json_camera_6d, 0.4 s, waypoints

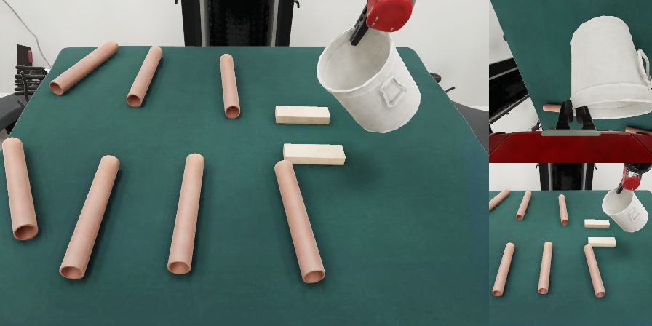R 146 -170 495, -12 33 94, -18 92 -35, 4. Camera 404, 3 -73 -68
{"arm": {"position": [0.146, -0.170, 0.495], "rotation": [0.975, 0.216, 0.053, -0.185, 0.918, -0.350], "gripper": 0.004}}

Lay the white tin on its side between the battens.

{"arm": {"position": [0.079, -0.150, 0.572], "rotation": [0.903, 0.062, -0.425, -0.090, 0.995, -0.045], "gripper": 0.000}}
